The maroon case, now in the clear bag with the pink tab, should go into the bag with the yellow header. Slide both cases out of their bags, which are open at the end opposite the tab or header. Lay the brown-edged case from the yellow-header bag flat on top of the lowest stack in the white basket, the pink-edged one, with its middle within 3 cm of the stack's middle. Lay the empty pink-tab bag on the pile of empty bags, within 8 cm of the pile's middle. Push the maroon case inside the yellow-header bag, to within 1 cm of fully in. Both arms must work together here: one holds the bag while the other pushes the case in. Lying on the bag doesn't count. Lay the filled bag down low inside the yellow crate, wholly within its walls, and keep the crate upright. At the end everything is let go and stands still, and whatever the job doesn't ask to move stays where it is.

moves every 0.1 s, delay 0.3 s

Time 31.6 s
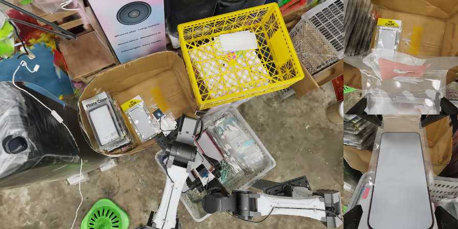C578 R523737252446548569580503561094 L495729285466585541578500563081

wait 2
R503502499501499500500
R505503498
R505503498
R504499498
R503494498
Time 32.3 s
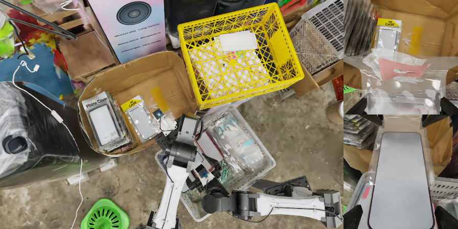C578 R523738252446548569579502561094 L495729285466585541578500563081

R503494498
R503494498
R503495498
R503494498
R503494499
R502495499
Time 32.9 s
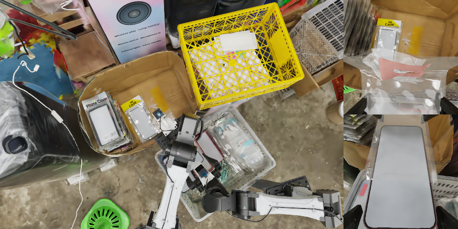C578 R523740252446548569579500561094 L495729285466585541578500563081

R501498500
hold
hold
hold
R500501500500499499491
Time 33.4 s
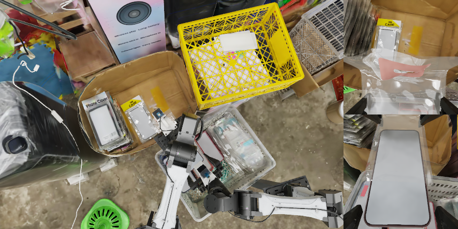C578 R524738252445547569579502561094 L495729285466584541578500563081

R500501500500499499491
R500501500500500499482
R499501500500500500482
R499500500500500500482
R500501500500500500482
R500501500500500500482
R500501500500500500491
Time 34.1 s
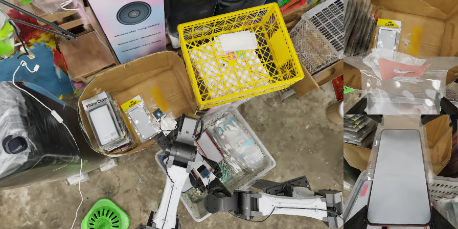C578 R524738252445547569579501562074 L495729285466584542577500563081

R500500500500500500491
R501501498499500498491
R502501495499500497490
R506502491498500496490
R509503486498500496490
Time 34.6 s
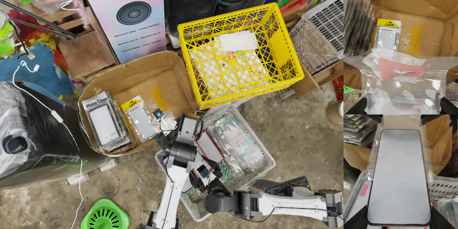C578 R524738252445547569579501562074 L495729285466584542577500563081

R514505481498500496490
R519506478499500496490
R523507475499500496490 L500499502
R526509473499500496490 L500499503
R527509472500500496490 L500499503
R528509472500500496490 L500498503
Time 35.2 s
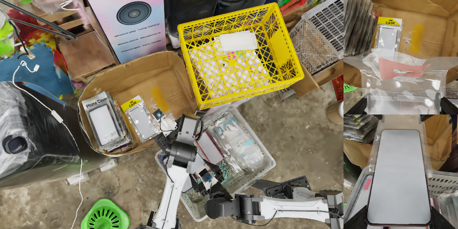C578 R526738248446548569579502561074 L495729284466585540578501563081

R527509473500500496490 L500499503
R527510473500500496490 L500499503
R528510474500500496490 L500499502
R528510474501500496490
R528509474501500496490
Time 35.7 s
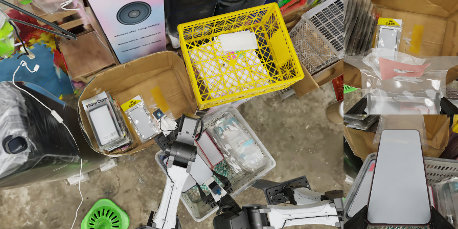C578 R534740238445548568579503561074 L495729284466585541578502562081

R528509475501501497490
R509511486498504496490 L501503496
R490514496495506495490 L501504494496500499490
R479513501494506495490 L501504493496500499490
R471518500492505494490 L501504493496500499490
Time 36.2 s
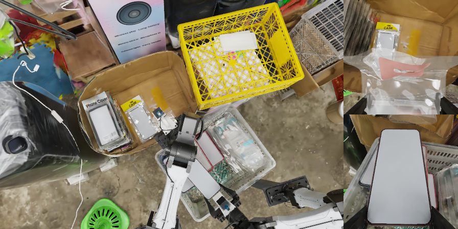C578 R542744225444551565576501565074 L495728286466583544578499563081

R470522498490504493490 L501503495497501499490
R478516497492503494490 L501502497
R489518498495502495490 L501510499496501497490
R499519500497502496490 L501518500494501496490
R501518501499502497490 L501517500495501497490
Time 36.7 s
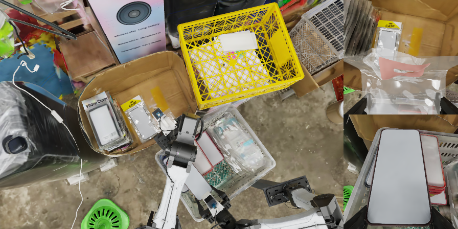C578 R532749223450559563579502561074 L495729285465584542577500564081

R501520502499502497490 L502516501496501498490
R501518502 L503513501497501499490
R500513502 L503509502
R500509502500502499522 L502508502
R500508503500502499522 L502508502
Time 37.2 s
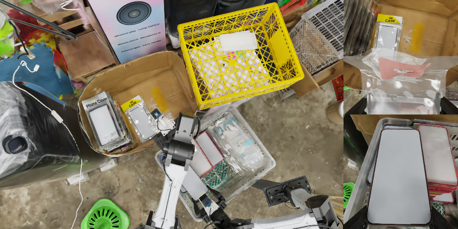C578 R531754222452562562580502560074 L495731284468587539577500564081

R501508503500502498515 L501507503
R502508503 L501503503
R502508503 L501501503
R502506502
R502489502
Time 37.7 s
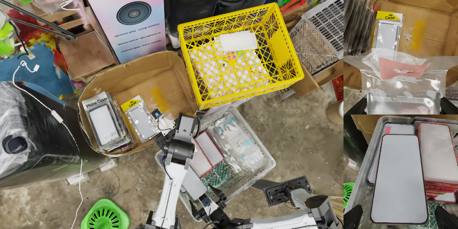C578 R530755222452562561580503560094 L495733284469587537577500564081

R502474502
R497467515503500501500
R492466527504499504500
R493472534506499504500
R490470537507497507500
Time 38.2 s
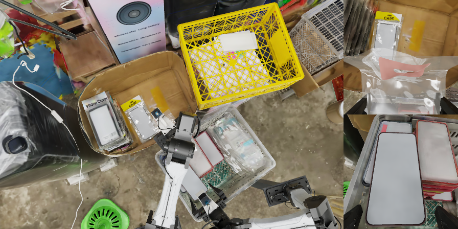C578 R530754223454563562581501559094 L495733285469587538577500564081

R487470536508496508500
R484470538508495509500
R485474525506496508500
R485473524506495509500
R484472526507494509500
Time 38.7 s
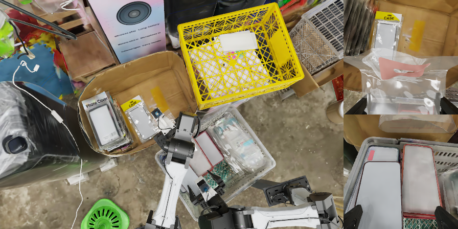C578 R528748238454558567582499557094 L495733285469587538577500564081

R484471531507494510500
R486471526506496509500
R483472518504495509500
R480474511503495507500
R479476511502495506500
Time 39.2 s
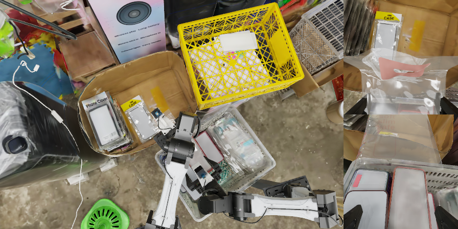C578 R525746252452552571582498557094 L495733285469587538577500564081

R478477513501496506500
R479481511501497505500
R483484505501497505500
R485484503501497505500
R486482504501497506500
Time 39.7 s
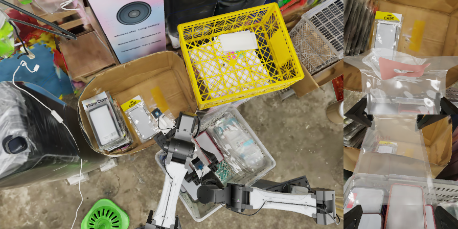C578 R521742259449549571581499559094 L495733285469587538577500564081

R485481505501497506500
R484481506501497505500
R484482506501498505500
R485482506501498505500
R489484503501498505500
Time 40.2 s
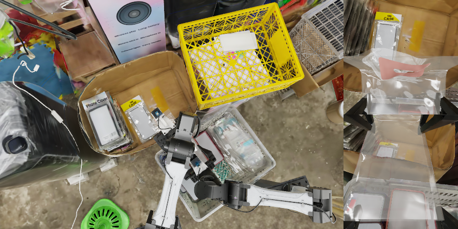C578 R518742261449549570580499560094 L495733285469587538577500563081

R491486500501497504500
R491486499501497504491
R491486499501498504491
R492485500502498504482
R493485501502499504482
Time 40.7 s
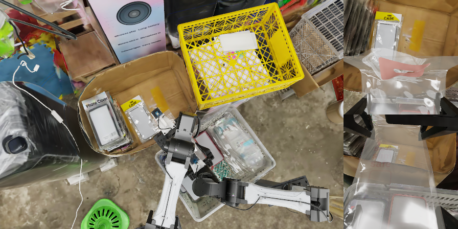C578 R516742263448549570580500560092 L495733285469587538577500563081

R495486501502499504482
R495486501502499504482
R495487500502499504491
R495487500501500504491 L499501499
R495488500501500504491 L499502499
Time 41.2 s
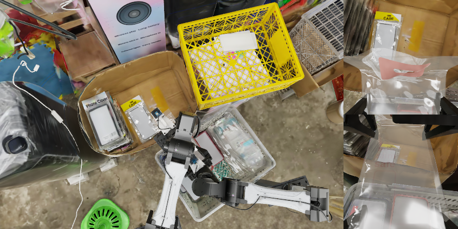C578 R516741263447549569580500561081 L495733285469587538577499564081

R496488500501500504490 L499502498
R497489499501500504490 L500502498
R497489499501500504490 L500502498
R498489500501500504490 L500502498
R498490500501500504490 L500502498
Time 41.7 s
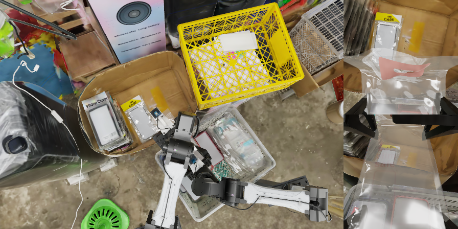C578 R515741263447549569579500561081 L494733285469587538577499564081

R498490500501500504490 L500502498
R498490500501500504490 L500503498
R498490501501500503490 L501503498
R499491501501500503490 L501503499
R499491501501500503490 L501503499
R499491501501500503490 L501503499
R499492501501500503490 L501503499
R499492500501500503490 L502503499
R499493500 L502504499
R500493500 L502504499
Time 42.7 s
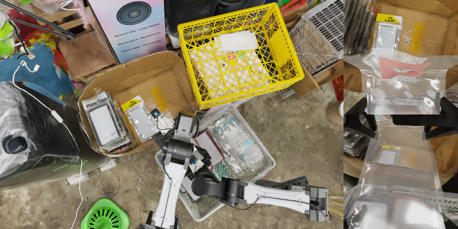C578 R515741263447549569579500561081 L494732285468587539577499564081

R500494501 L503505499
R500494501 L503505499
R501495501 L503506499
R501495500 L504506499497501499490
R501496500 L504506499497501499490
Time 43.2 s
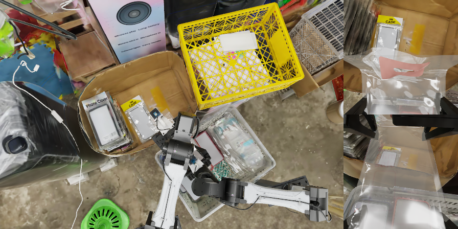C578 R514740263446548569579500561081 L494732285468586539576499565081

R501496500 L504507500497501499490
R501496501 L504506501
R501496500 L504506501
R501497500 L505506501
R501497500 L505507501498501499490
R501498501 L505507501498501499490
R501498500 L504507501497501499490
R501498500 L504508500497501499490
L504507500497501499490
L504508501497502499490
L504508501497502499490
L504508501497502499514
L504508501497502499514
R501502501 L505508501497501498511
R503533499497500488490 L504502503
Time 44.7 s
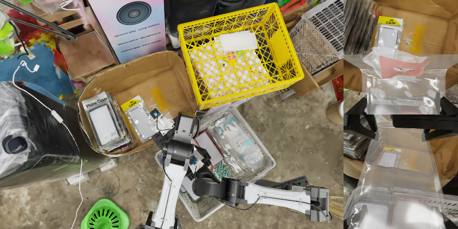C578 R514739263445547569579500562081 L493731285467586540576499565082

R501539499498500486490
R501538499498499486490
R505537495494500483490 L503486495
R511533490490501481490 L507469490
R516531485486502479490 L506466492505500499500
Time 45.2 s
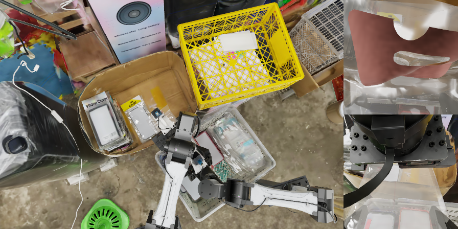C578 R513730263441539571579510561081 L495734285468587537577501564093

R522538482483502476490 L504474494505499499500
R536548481484501474490 L499488495503498500500
R550555480486499474490 L499488498504497499500
R546553483489498476490 L499487501506498499500
R554544483490498479490 L498486503507497499500
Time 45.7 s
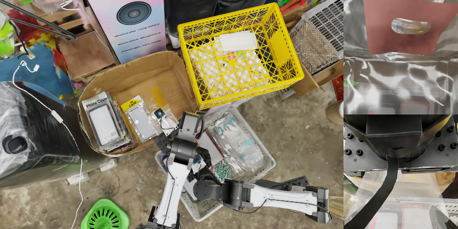C578 R513727262445546570582513556081 L497730282469589534578504562093

R544538488491499482490 L495486503507497500500
R551539489491500481490 L486495511506498499500
R558540490492501480490 L476505518504498499500
R567542489492502479490 L468515523501500499500
R559541492493503479490 L471514517
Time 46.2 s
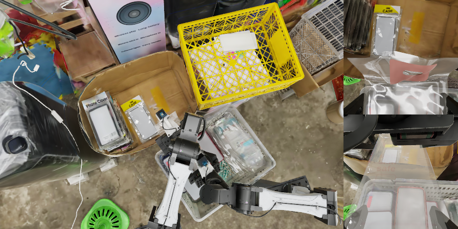C578 R521731257446554565581512558081 L499731282471589534579503561094

R553539498495504479490 L474514512498500503500
R549537497495502481490 L484523516496504501500
R557539495494501481490 L487533523495507499500
R565537494493501481490 L482541528493507498500
R556531495494501483490 L484538525494506498500
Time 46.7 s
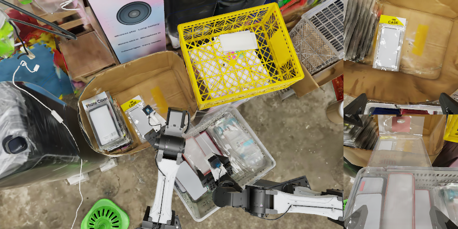C578 R532732254448558562582512557081 L489732287471589536576499565094

R555534498494500484490 L486536525495507497500
R556540501494500483490 L488532527496508496500
R561544503494499482490 L485533530496509495500
R550538500493498484490 L486529526497508495500
R548538500494496484490 L486531524496508495500
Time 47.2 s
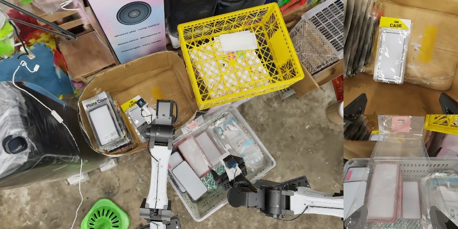C578 R547734254452561563584511554081 L480743294471591530577504563094

R549541501494495484490 L487531524497508495500
R554545504494495483490 L484534527497508495500
R544539500494495485490 L487533520496507496500
R541538499493494486490 L488534515496507496500
R543542500493494486490 L490533510496507496500
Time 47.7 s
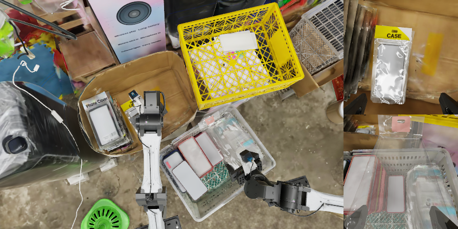C578 R563738259455562564586509551081 L472752304475592529579503561094

R550546502493494486490 L489535509498507496500
R541555497492493487490 L486542507498506496500
R528564492492492487490 L484549504498505497500
R516564488491491487490 L488536505501505497500
R511556487491492488490 L495518509504505498500
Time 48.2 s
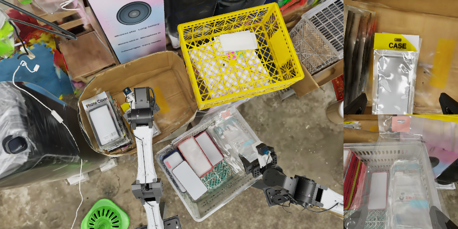C578 R578742266458562566587507549081 L465762307477594525581504559094

R507545488492494491490 L501501512506505498500
R507536487492495492490 L503495510506504498500
R508533487492495491490 L504496506504504498500
R509530487492495491514 L504496504503504498500
R510531486491495490511 L505496503502504497500
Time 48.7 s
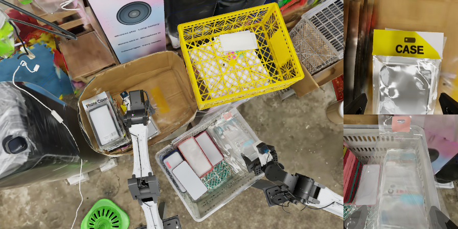C578 R582753266458564565586505551081 L460775307478595522581505558094

R511532486491495489507 L504495502502503498500
R512533486491496489500 L503495501502502498500
R513530487492496489500 L501495501
R512524490493498491500 L500497501
R509500493495499493500
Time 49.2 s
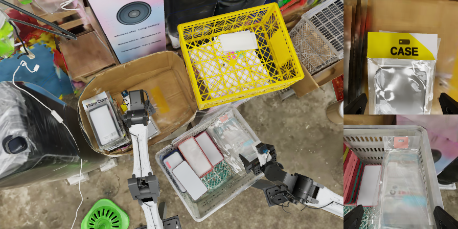C578 R581754266456564564585506553091 L461775308480595524583503556094

R507479496497500495500
R504470498
R496460498
R493462494
R493466494499501498500
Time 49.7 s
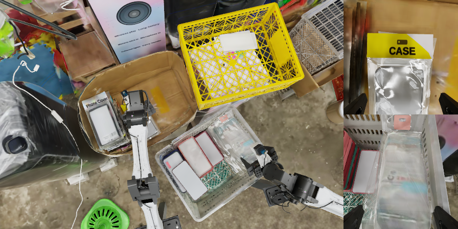C578 R584758263460571558584502555091 L461774308481595526583501555094

R486469490498502498500
R482474488498504496500
R477473486498504497500
R484477491499505498500
R490480494500506498500 L500502499
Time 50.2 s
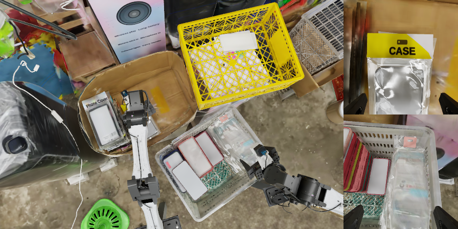C578 R578743260459572555582503557091 L461774308481595526583501555094

R492483495501506498500 L500502499
R490482495501505499500 L500502499
R492484496501505499500 L500503499
R495486498501505499500 L500502499
R496487499502505499500 L500502499
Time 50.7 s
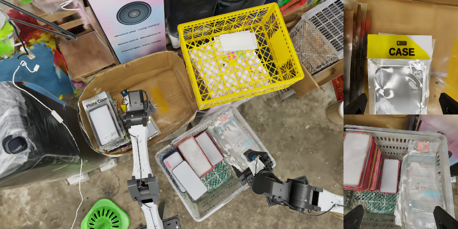C578 R569736255460575552581503558091 L461773309481595526583501555094

R497488499502504499500 L500502499
R497488500502504500500 L500502499
R497488500502504500500 L500502499
R496488500502504500500 L500502499
R497490500503503500500 L500502499
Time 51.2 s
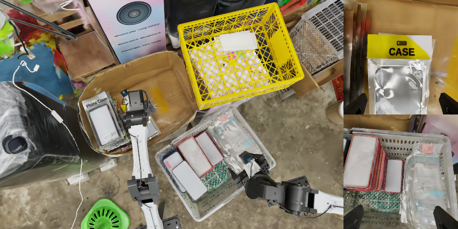C578 R565733253462577552582502557091 L461773309481595526583501555094

R500491501503503500500 L500502499
R502493502503503500500 L500502499
R502492503503503500500 L500502499
R501492503503503501500 L500502499
R501492503503503501500 L500502499
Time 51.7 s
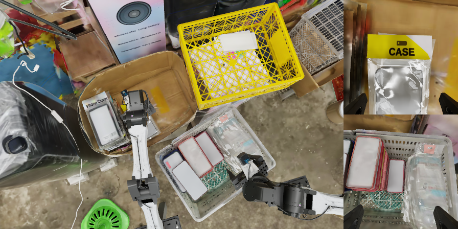C578 R563732252462577551582503557091 L461773309481595526583501555094

R501494503502503501500
R501496502
hold
hold
hold
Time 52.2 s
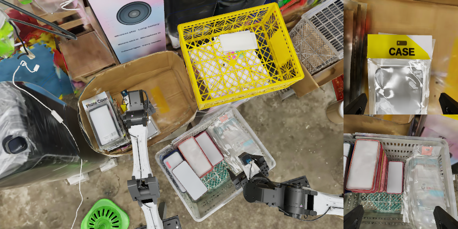C578 R564730253463576554584502555091 L461773309481595526583501555094

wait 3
L498504500499501500500
L496506501
L494507502499502500500
L494508502
L496507503
L498503503
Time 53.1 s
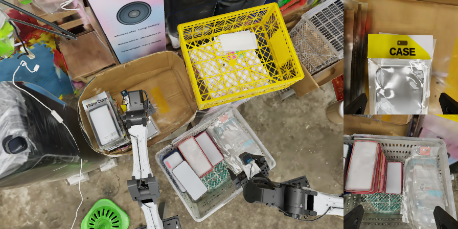C578 R564730253464576554584502554091 L461773308481595526583502555094

L499502503
L499501503
L499501504
L499501503
L499500504
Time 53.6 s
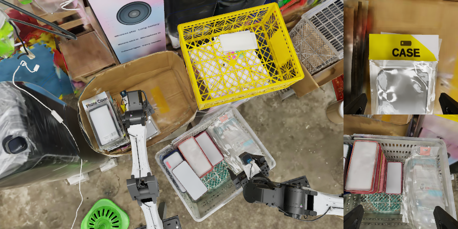C578 R564730253464576554584502554091 L460775308481595525584502555094

L499498504
L499497504
L500497502
L500498501
L500498501
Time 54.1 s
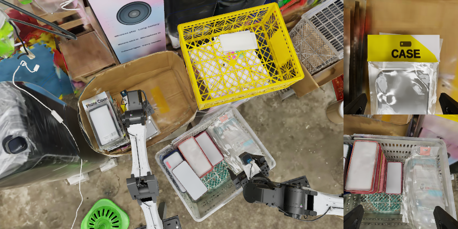C578 R564730253464576554584502554091 L459776308481595525584503554094

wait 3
L500503500
L500507500501501501500
L500511499
L501512497
L501505499
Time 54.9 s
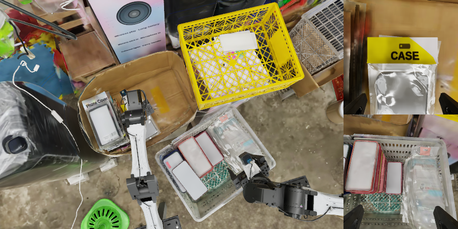C578 R564730253464576554584502554091 L459776309481595526584502554094

L500501501
L500502500
L501503499
L501501498
L501498498
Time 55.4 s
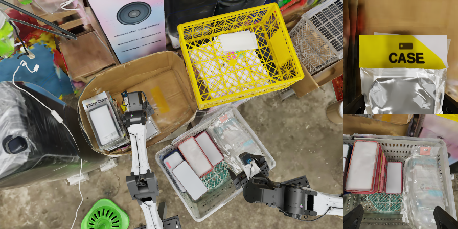C578 R564730253464576554584502554091 L459781309482595526585502553094

L501496498
L501497497
L501497496
L501496496
L501494497
